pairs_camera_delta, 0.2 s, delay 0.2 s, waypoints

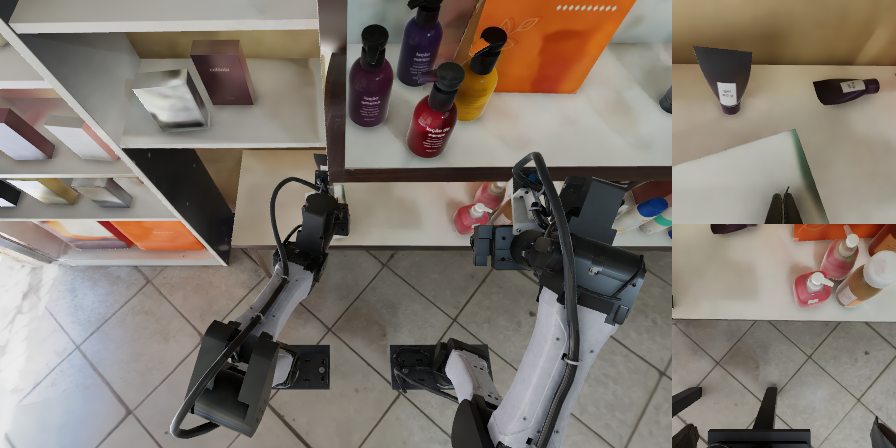R 282 28 635, 2 -9 100, 100 -2 -2, 92. L -3 -50 873, 24 -52 82, 97 7 -24, 0. Camera 920, -1 -38 -92

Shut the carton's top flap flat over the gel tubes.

R: position x=+0 y=+0 z=+0 | L: position x=+3 y=+8 z=+17 rotation rx=-1.1 ry=-0.4 rz=-2.1
